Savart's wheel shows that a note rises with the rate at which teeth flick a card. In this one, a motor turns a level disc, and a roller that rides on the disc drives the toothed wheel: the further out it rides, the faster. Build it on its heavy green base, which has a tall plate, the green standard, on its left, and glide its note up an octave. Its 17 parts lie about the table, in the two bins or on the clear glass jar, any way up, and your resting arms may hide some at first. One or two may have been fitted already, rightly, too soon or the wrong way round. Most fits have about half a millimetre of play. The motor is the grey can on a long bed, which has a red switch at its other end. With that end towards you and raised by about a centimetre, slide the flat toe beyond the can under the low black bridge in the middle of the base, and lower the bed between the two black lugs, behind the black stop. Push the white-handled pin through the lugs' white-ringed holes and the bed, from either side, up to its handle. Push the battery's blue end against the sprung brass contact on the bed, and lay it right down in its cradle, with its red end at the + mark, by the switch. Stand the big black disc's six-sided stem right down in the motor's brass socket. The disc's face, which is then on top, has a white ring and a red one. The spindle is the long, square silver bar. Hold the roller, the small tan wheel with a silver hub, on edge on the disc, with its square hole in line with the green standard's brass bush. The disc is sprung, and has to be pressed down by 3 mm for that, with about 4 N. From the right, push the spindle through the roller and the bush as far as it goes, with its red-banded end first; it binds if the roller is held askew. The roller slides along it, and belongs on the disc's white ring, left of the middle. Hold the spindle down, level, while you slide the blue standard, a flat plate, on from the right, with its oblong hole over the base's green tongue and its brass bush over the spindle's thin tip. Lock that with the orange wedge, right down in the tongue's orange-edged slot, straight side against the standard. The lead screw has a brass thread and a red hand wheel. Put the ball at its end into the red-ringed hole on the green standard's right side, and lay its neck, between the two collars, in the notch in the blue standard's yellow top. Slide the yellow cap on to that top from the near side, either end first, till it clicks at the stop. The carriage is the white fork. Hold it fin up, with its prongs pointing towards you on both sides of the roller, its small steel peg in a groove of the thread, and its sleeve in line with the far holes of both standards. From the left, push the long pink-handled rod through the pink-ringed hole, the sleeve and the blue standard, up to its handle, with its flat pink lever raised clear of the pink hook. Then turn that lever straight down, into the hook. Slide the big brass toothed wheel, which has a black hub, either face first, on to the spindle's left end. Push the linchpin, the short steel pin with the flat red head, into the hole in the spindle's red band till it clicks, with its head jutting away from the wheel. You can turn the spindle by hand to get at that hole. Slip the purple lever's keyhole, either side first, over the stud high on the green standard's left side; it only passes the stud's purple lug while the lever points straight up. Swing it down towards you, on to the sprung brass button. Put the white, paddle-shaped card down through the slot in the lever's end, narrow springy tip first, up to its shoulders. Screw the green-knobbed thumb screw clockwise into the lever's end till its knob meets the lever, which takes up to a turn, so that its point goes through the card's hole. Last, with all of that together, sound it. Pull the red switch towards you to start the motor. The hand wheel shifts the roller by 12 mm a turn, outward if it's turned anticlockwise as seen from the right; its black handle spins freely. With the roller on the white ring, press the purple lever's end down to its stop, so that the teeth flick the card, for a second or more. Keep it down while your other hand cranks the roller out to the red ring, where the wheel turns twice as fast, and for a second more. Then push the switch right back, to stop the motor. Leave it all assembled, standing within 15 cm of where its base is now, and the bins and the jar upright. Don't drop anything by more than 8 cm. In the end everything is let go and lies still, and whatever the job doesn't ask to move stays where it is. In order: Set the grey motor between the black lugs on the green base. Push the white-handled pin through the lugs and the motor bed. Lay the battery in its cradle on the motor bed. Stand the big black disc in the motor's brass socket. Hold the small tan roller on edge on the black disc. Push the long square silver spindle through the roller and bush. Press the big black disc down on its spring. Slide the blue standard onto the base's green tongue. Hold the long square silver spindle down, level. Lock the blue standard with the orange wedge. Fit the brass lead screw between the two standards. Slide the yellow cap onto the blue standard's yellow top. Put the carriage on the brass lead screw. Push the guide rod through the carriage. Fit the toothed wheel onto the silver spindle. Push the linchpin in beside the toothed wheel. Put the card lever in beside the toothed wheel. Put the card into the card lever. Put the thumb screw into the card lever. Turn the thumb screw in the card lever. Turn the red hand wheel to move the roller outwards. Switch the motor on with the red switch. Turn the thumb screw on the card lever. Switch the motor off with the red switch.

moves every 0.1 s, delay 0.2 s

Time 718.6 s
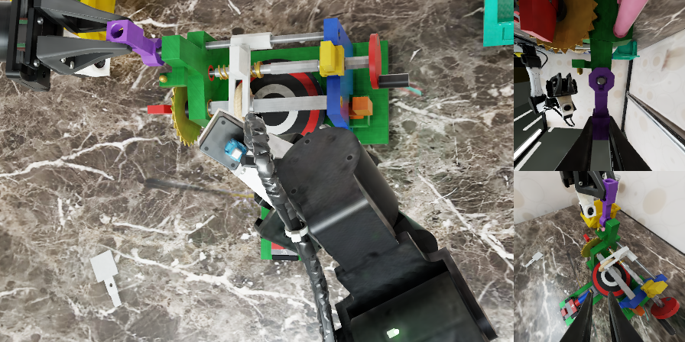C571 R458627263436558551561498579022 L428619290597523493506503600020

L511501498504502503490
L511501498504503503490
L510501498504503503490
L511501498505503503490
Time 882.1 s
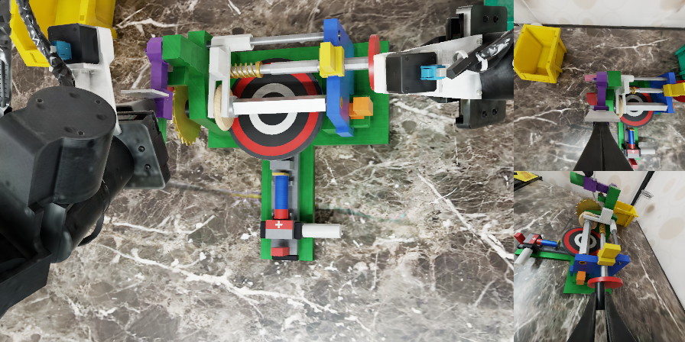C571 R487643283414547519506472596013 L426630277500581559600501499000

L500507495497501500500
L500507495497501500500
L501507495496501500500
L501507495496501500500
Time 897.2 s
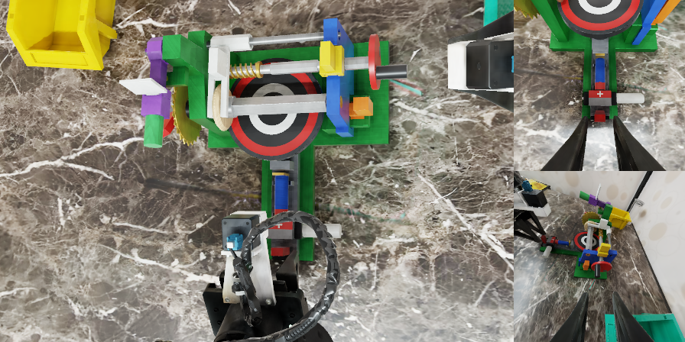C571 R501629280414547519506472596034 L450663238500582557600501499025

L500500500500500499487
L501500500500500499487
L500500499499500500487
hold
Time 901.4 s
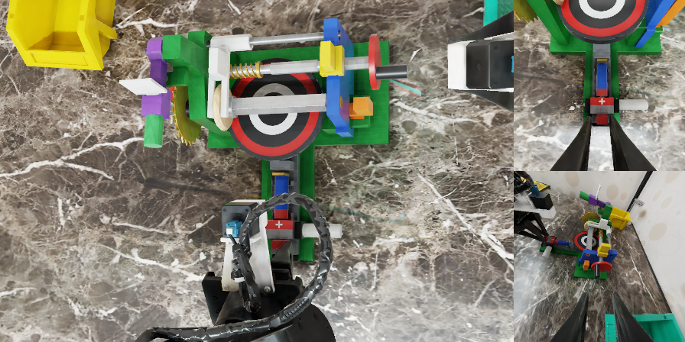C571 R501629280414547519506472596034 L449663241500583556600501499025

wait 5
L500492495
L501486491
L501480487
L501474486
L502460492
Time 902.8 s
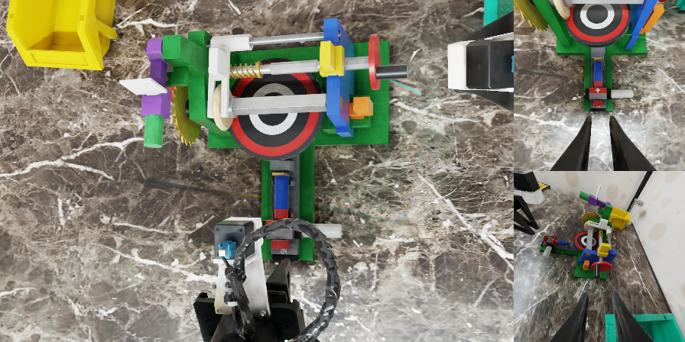C571 R501629280414547519506472596034 L451653237501583556600500498025

L490478498
L491492497499500503500
L493495498
L496495499
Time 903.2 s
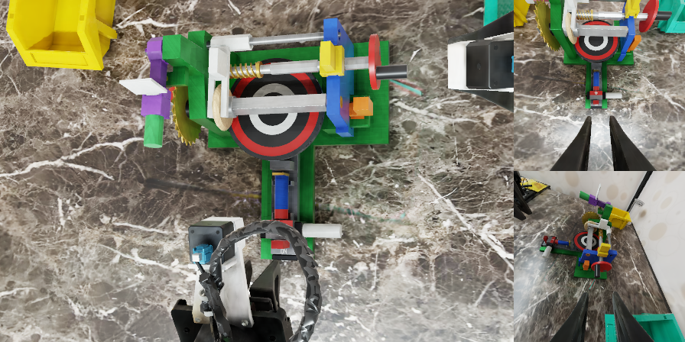C571 R501629280414547519506472596034 L451643236501583556600500498025

L497494500
L498494500
L499494500
L500495501
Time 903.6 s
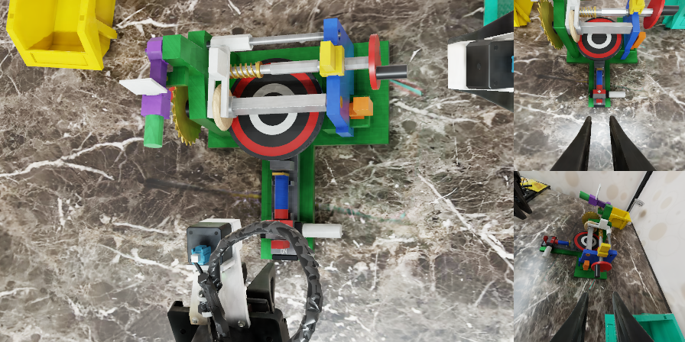C571 R501629280414547519506472596034 L450643236500583556600501498025

L501496501
L502498501
L502499501
hold
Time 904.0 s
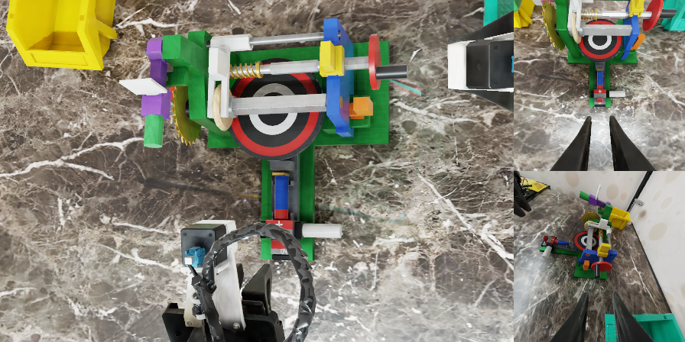C571 R501629280414547519506472596034 L450642236500583556600501498025

hold
hold
hold
hold
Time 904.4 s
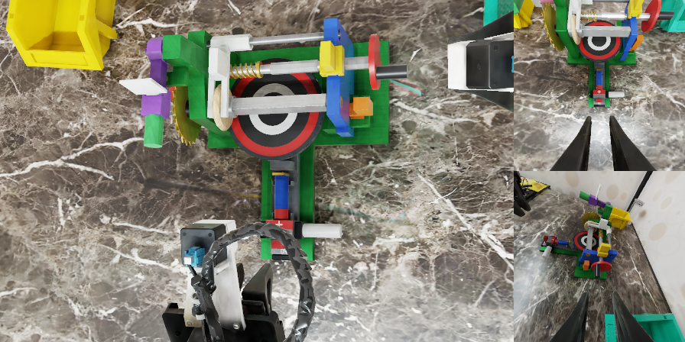C571 R501629280414547519506472596034 L450641236501583556600500498025

hold
hold
hold
hold
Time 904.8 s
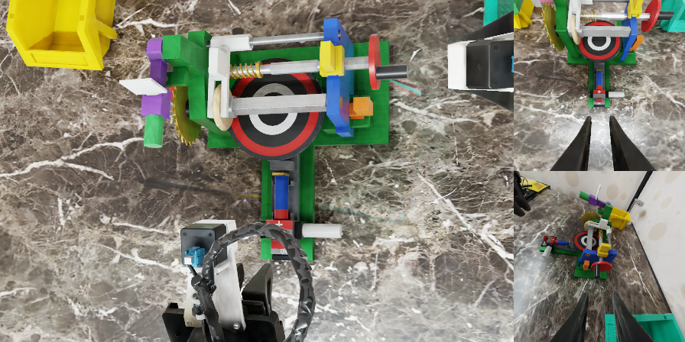C571 R501629280414547519506472596034 L450641236501583556600500498025

hold
hold
hold
hold
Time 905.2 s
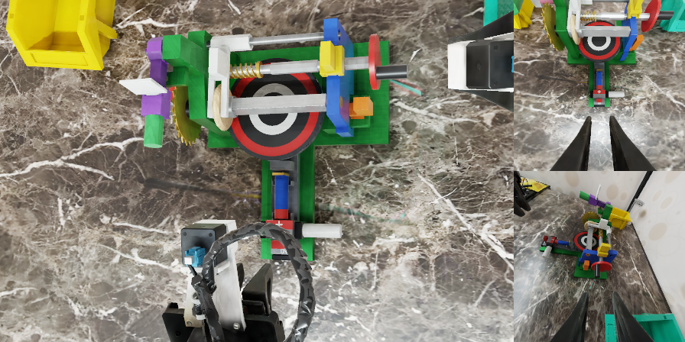C571 R501629280414547519506472596034 L450641236501583556600500498025

hold
hold
hold
hold
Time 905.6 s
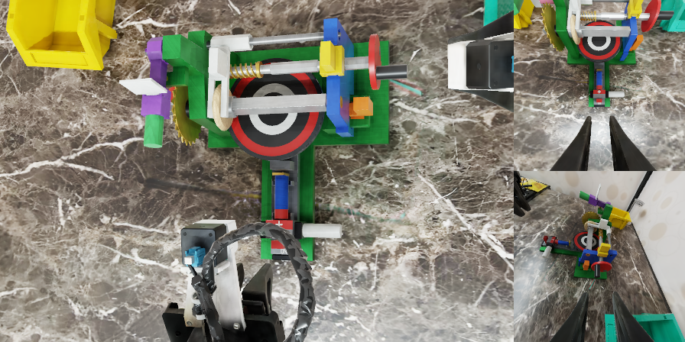C571 R501629280414547519506472596034 L450641236501583556600500498025

done
